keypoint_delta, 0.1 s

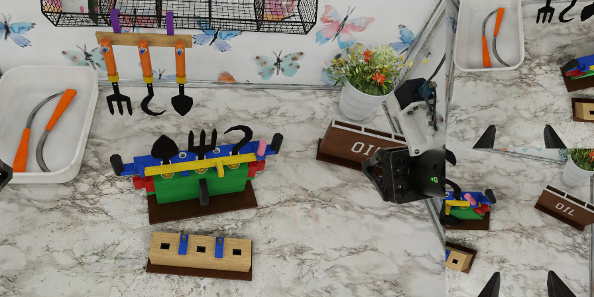R 264 401 277, -14 77 62, 97 0 22, 48. L -298 405 245, 0 78 63, 100 2 -3, 49. Camera 698, 5 80 60, 100 -6 0

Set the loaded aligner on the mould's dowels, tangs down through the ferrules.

R508493481503508492514510485 L493490488510505489502508493
